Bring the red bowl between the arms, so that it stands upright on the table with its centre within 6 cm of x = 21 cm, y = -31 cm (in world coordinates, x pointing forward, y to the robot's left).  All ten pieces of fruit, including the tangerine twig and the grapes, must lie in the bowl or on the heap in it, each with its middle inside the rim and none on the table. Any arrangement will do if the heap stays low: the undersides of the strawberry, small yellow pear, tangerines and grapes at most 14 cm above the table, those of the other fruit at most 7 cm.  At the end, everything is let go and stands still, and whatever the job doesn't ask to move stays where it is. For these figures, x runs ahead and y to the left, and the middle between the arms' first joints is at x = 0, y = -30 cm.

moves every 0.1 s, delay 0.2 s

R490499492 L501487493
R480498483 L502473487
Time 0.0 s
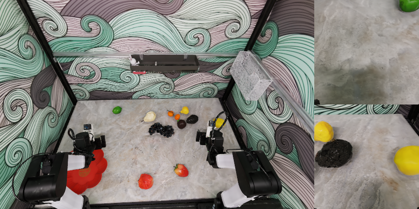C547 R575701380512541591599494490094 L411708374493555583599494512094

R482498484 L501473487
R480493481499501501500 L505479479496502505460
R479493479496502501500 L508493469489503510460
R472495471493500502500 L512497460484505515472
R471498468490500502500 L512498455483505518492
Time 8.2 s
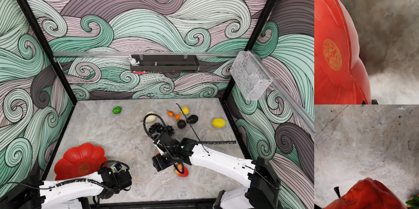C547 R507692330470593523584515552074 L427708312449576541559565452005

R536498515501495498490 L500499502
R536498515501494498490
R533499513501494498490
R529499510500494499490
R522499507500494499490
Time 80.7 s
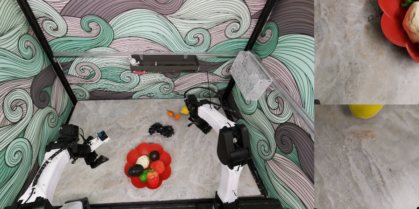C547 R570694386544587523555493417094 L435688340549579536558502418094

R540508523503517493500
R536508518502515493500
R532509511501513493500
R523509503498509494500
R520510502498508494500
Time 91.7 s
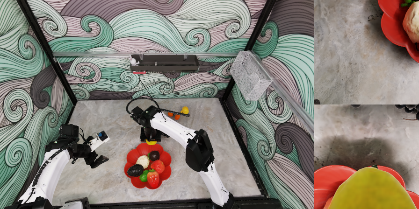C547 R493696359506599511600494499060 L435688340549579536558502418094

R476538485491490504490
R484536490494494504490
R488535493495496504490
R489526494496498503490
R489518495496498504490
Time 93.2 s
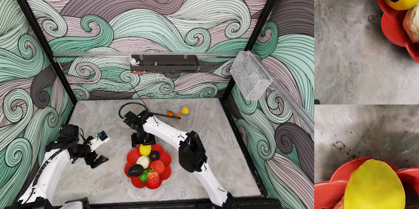C547 R483701356499600506599500516078 L435688340549579536558502418094

R533472521506492505500
R534482523506492504500
R530492524506490505500
R525496527508490506500
R523496528509489507500
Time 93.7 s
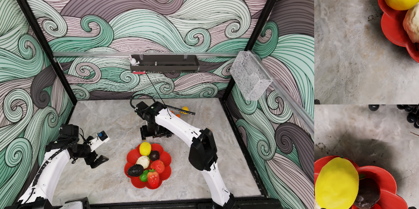C547 R497691363498599510597500523078 L435688340549579536558502418094

R522493529510489508500
R522491531511489508500
R521491530511489508500
R521492530510489509500
R521493530510488509500
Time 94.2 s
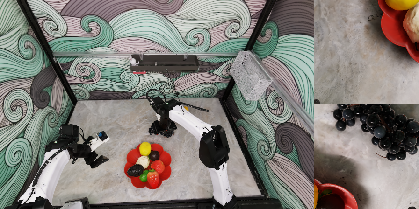C547 R511693374495598517595500532078 L435688340549579536558502418094

R519493529510488509500
R519492529510488509500
R518491530511487510500
R517490529511488510500
R518490529511487510500
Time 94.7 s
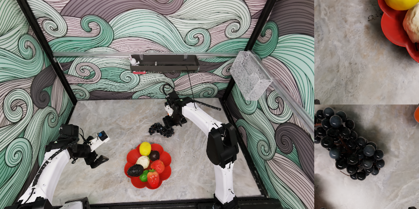C547 R525694386490597524592499539078 L435688340549579536558502418094

R517490529511487510500
R516491528511487510500
R516494529510487509500
R517498530510487509500
R515500530510487509500
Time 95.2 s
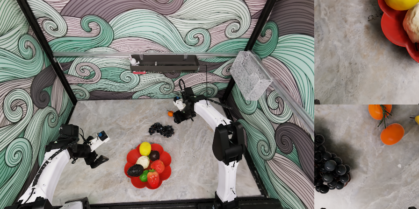C547 R538693397483593532588500547078 L435688340549579536558502418094

R516504534510487509500
R516504536510486509500
R514503536510486509500
R515503534511486509500
R512503531510487509500
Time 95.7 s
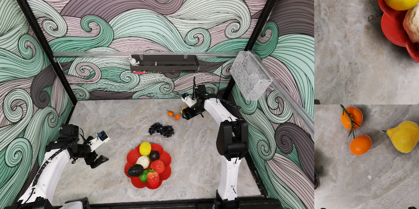C547 R551695408476590537584499555078 L435688340549579536558502418094

R509503528509488509500
R505502525509489509500
R497501517507490508500
R495500515506491508500
R495499515506492508500
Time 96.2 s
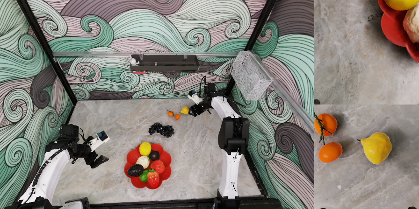C547 R561697417470586541579498562078 L435688340549579536558502418094

R497500515506493508500
R496502512504494507500
R497502512504494507500
R497501512504494507500
R496502510504494507500
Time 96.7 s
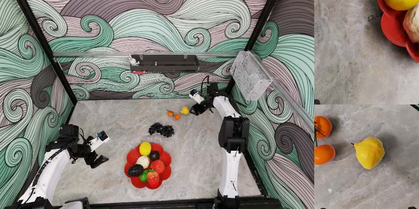C547 R564698421466584543576497565078 L435688340549579536558502418094

R496503508503495507500
R493503506502495507500
R491501506502496507500
R490500505502496507500
R490501503502496507500
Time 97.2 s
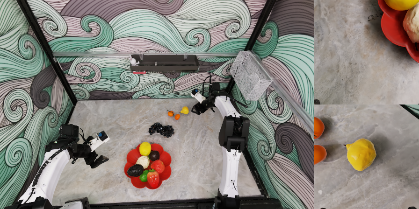C547 R566698423465583544574496567078 L435688340549579536558502418094

R490501503502496507500
R490501503502496507500
R491502503501497506500
R494502503501498505500
R496501502501499503500
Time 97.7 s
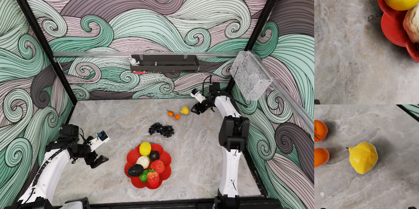C547 R565698423462581544573497568078 L435688340549579536558502418094

R498497502
R500497501
hold
hold
hold
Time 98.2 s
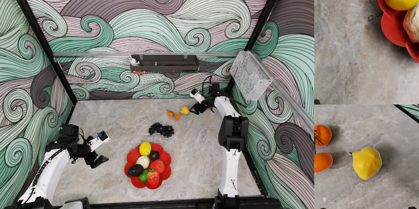C547 R563699424458579544572499569078 L435688340549579536558502418094

hold
R496509505499500499500
R491519511499499499500
R487530518499498499500
R484538521
R479539521499498499500
R478536522
R480531522
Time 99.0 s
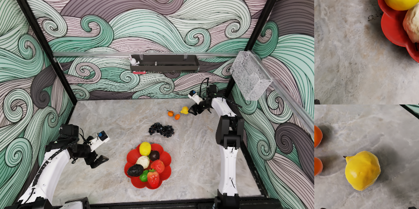C547 R561707429457580543571500570078 L435688340549579536558502418094

R483529521501500499500
R486526517
R489523515
R492516508
R496508505
